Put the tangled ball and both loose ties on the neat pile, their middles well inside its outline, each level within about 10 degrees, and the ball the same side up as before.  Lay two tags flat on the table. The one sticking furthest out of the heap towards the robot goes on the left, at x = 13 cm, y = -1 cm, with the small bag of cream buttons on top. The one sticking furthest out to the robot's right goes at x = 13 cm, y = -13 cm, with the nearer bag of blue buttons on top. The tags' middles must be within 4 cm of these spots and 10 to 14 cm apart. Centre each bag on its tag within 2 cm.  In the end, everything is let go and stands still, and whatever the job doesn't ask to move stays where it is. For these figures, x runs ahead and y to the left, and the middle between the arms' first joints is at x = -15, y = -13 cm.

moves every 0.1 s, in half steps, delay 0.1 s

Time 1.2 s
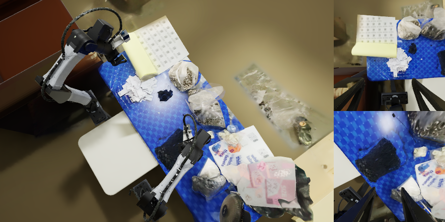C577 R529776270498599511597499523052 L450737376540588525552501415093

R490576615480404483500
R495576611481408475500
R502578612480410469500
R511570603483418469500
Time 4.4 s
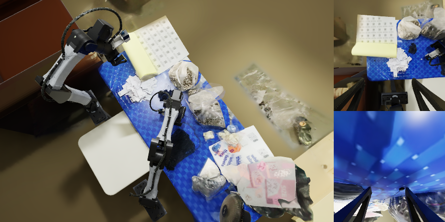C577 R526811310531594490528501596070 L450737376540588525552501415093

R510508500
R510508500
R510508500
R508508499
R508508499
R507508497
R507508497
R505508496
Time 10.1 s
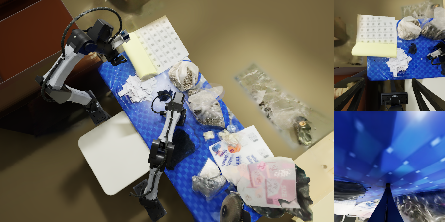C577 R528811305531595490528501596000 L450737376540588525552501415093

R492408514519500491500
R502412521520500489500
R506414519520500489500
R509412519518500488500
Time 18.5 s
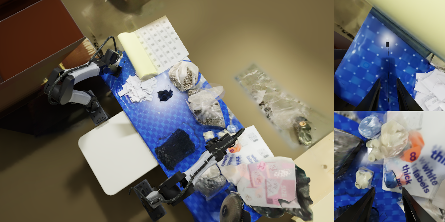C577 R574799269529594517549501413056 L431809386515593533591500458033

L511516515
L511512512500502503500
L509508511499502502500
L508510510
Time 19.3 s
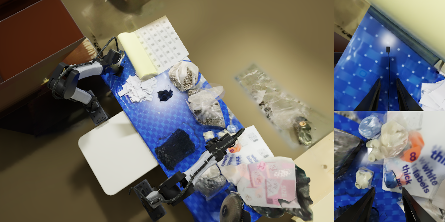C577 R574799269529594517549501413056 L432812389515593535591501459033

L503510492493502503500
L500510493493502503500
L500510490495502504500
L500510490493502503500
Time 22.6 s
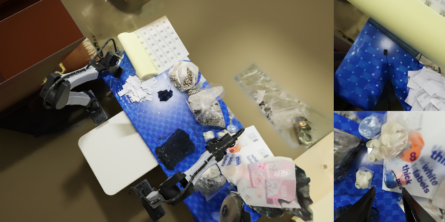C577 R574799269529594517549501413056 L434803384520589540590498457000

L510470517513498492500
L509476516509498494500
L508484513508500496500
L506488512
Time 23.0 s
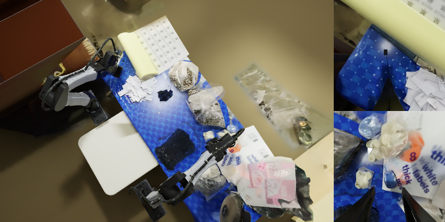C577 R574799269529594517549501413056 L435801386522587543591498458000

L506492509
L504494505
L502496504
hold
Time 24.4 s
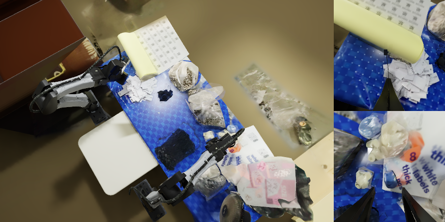C577 R574799269529594517549501413056 L448792369538583540578494438000

L523534367498592523500
L536536359500600524500
L544534357501602523500
L556530361501592520500
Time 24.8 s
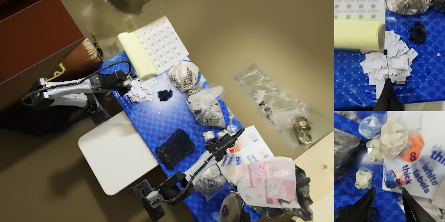C577 R574799269529594517549501413056 L456794348548585521539501408000

L569520370501582516500
L586506377501570508500
L597500382502562504500
L600502385502554501500
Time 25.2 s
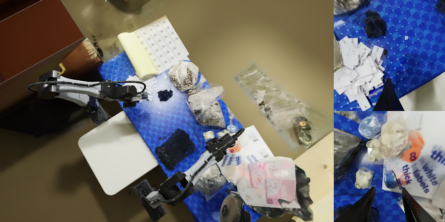C577 R574799269529594517549501413056 L469795328546589503499504400000

L604504387500552503500
L603506389500550503500
L601508390499550504500
L598510388501550506500
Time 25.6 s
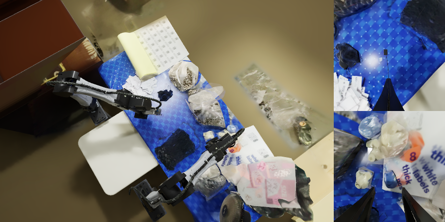C577 R574799269528594517549501413056 L488794310545589493473506404000

L592514386501552508500
L586520387502554511500
L578526389502554514500
L569532395505554518500
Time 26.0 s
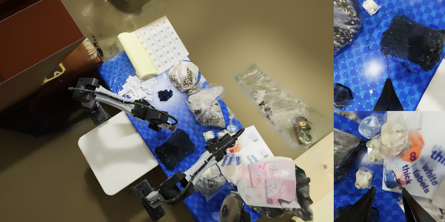C577 R574799269528594517549501413056 L508792292545587482450508414000

L562536397506554519500
L546544410505550521500
L528554425507546522500
L502572452506534526500
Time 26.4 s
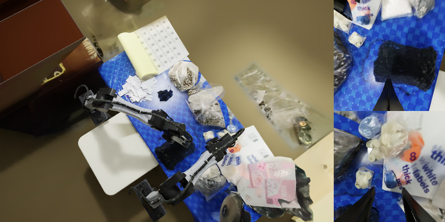C577 R574799269528594517549501413056 L524792276541588474432510427000

L486582471507522529500
L470590487505514531500
L469590493505508528500
L470584494504508525500
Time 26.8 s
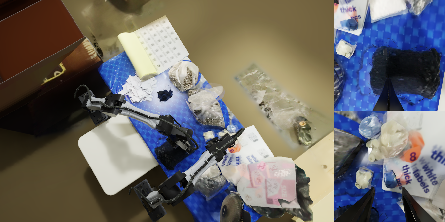C577 R574799269528594517549501413056 L526799273533591474427507432000

L473576493503506524500
L476562493501506520500
L476548493500506517500
L476540493500506514500
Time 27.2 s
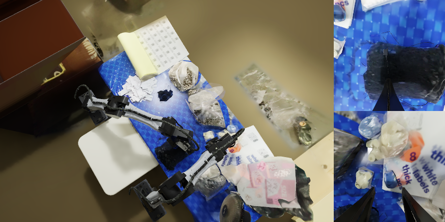C577 R574799269528594517549501413056 L525804273530592475426506433000

L476538493500506514500
L476538493500504514500
L476538493500504514500
L477536494500504514500
L482528497499504512500
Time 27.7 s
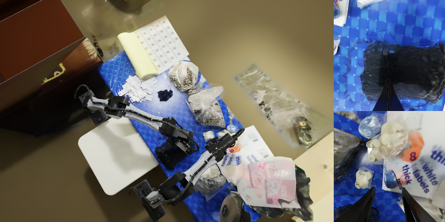C577 R574799269528594517549501413056 L523807272526593475425503434000

L490514500500502507500
hold
hold
hold
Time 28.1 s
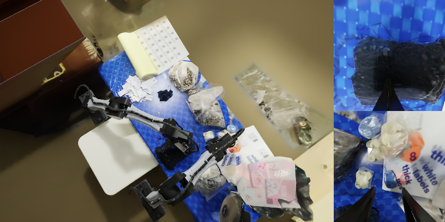C577 R574799269528594517549501413056 L522808272523594474424500435000

hold
hold
hold
L502500501501500498520
L502500501501500498520
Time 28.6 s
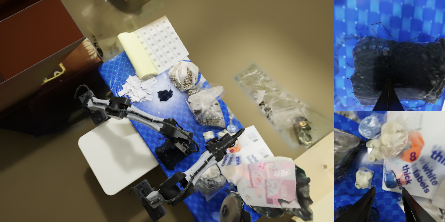C577 R574799269528594517549501413056 L522808272522594474424500435006

L502500501501500498514
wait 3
L503470502497498493500
L500440503496498488500
L494426515496498485500
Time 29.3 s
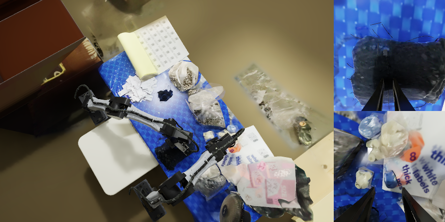C577 R574799269528594517549501413056 L522808272523594474424500435020

L486410527494498481500
L477406550497492480500
L473410569498488482500
L464430600501484484500
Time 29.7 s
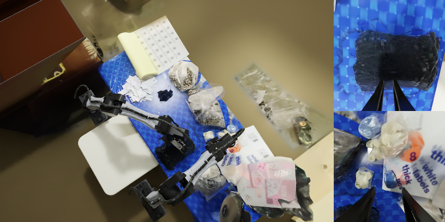C577 R574799269528594517549501413056 L515801278525593474425502434020

L454450617502482487500
L446464626505480489500
L446466626505482486500
L454466624506482485500
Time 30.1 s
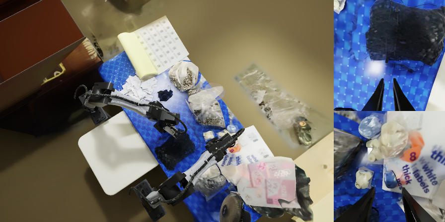C577 R574799269528594517549501413056 L505800298527594480433503426020

L458466627506484485500
L470470630508482486510
L472478634508482489510
L481484635506476492540
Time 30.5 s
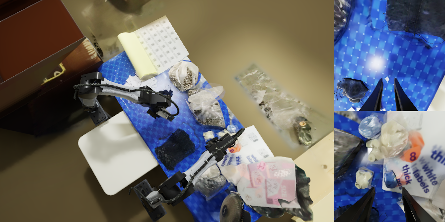C577 R574799269528594517549501413056 L497799319530594486442506419029

L485488633505472496538
L494488620503474495533
L499490606502476497514
L504492581501482498507
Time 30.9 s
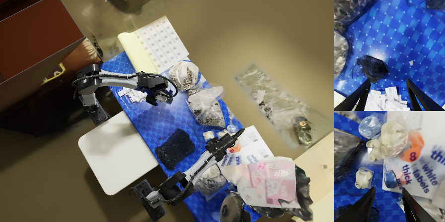C577 R574799269528594517549501413056 L495800340532594492456507410078

L508494565501486498500
L507496535502492501500
L501496516
L499494504
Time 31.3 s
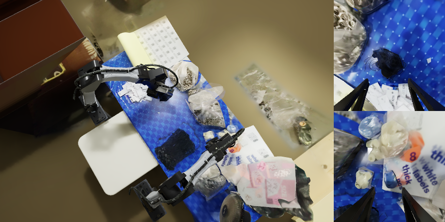C577 R574799269528594517549501413056 L497800348533594494462508408078

L499492502
L499492502
L499492502
L500494503
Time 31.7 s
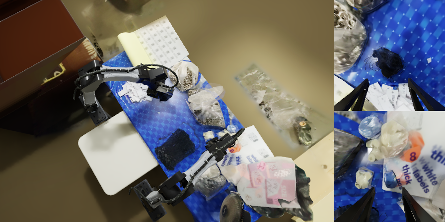C577 R574799269528594517549501413056 L496800348532595495462508408078

L499496502
L500496500
hold
L500496500
L502496501
L502496501
L502496501
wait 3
L500520500498502503500
L498542499497504508500
L498556499496506512500
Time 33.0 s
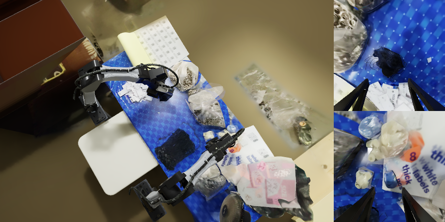C577 R574799269528594517549501413056 L496800348531595495462508408078

L498568499494506515500
L502560501495504514500
L502552501495504511500
L502534501495502507500
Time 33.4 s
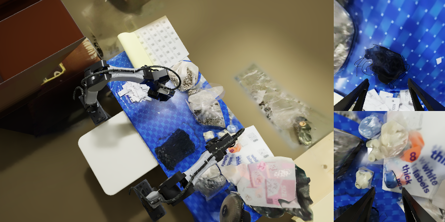C577 R574799269528594517549501413056 L496809348523597493459503409078

L498524499
L498516499496502502495
L498512499496502502495
L498514499496502502493
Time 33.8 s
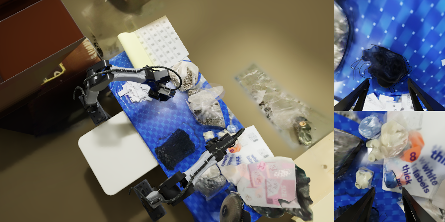C577 R574799269528594517549501413056 L496810349523597493459503409074

L498514499496502502493
L498514496496500502493
L498510496497500500493
L499504494497500500493
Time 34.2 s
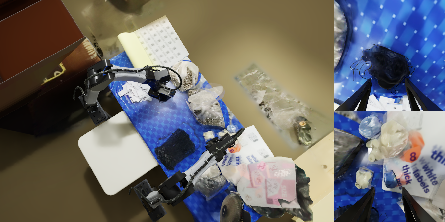C577 R574799269528594517549501413056 L496811349522597492459501409065

L500504497499500502493
L500504497500500500493
L498502499500500500493
L498502499500500500493
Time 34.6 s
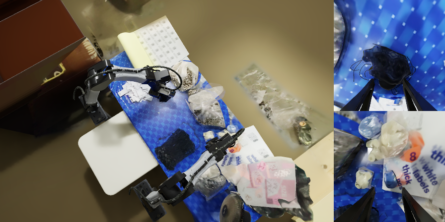C577 R574799269528594517549501413056 L496811349522597491459501409055

L498502499500500500493
L498482499501500496493
L498462499504500491495
L498450499504500488495
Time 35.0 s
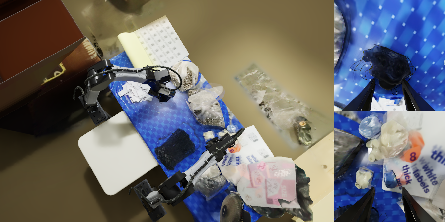C577 R574799269528594517549501413056 L496811349522597491459501409054

L498438499505500486506
L502442501505500486500
L500456500502500490500
L496472499502500494500
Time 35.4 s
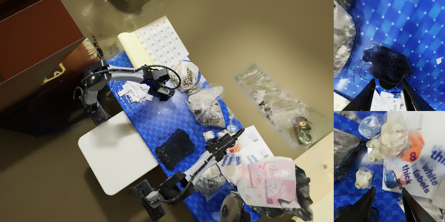C577 R574799269528594517549501413056 L497806349527596492459504409054

L494478498
L497478498
L498476499
L500476500
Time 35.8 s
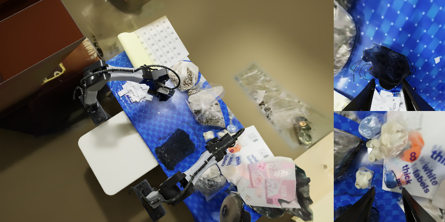C577 R574799269528594517549501413056 L496805348527596492459504409054

L500482500
L498494499
L496502499
L496504499
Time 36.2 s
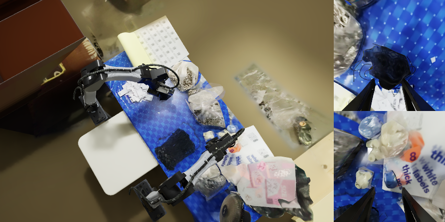C577 R574799269528594517549501413056 L496803349530595493459506409054

L497504500
hold
hold
hold
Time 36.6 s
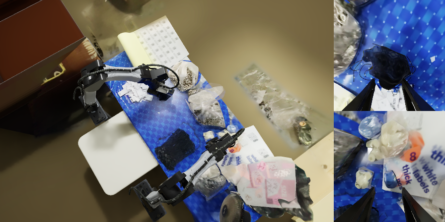C577 R574799269528594517549501413056 L496803348529595493459505409054

L499490477500500497500
L499478456500500493500
L497468420499498487500
L504456390500498483500
L512462379499496484500
L519474382496492488500
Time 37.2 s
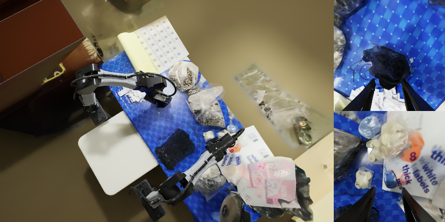C577 R574799269528594517549501413056 L493799331532594490454506411054

L531488383496486495500
L539496378497484498500
L552494373497484500500
L562500373498484503500
